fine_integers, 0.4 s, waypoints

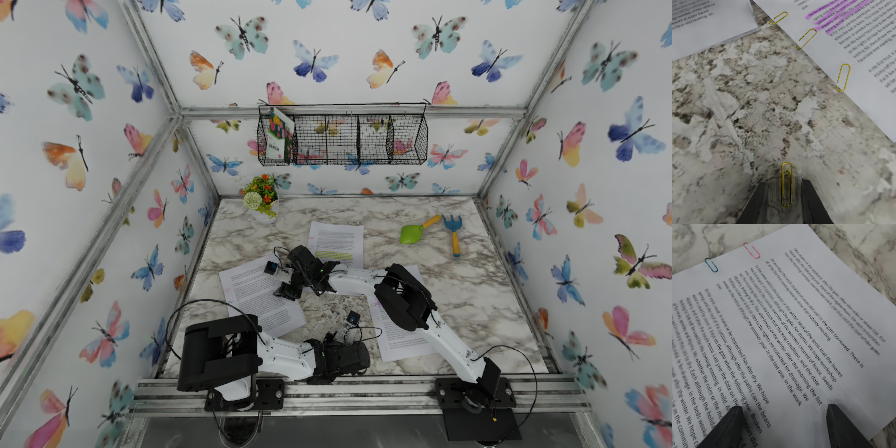R 318 255 15, 12 76 -64, 99 -14 2, 60. L 139 29 19, 60 -32 -74, -49 -87 -2, 24. Camera -123 67 890, 63 -1 -78, -1 -100 0
31850,25520,1485,-18380,-16020,-8748,5982,13851,2874,1936,26917,-7162,10526,2422

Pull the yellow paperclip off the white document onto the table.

31429,24431,-1288,-18962,-16224,-8104,5942,13946,2732,2038,26802,-6812,10855,2488
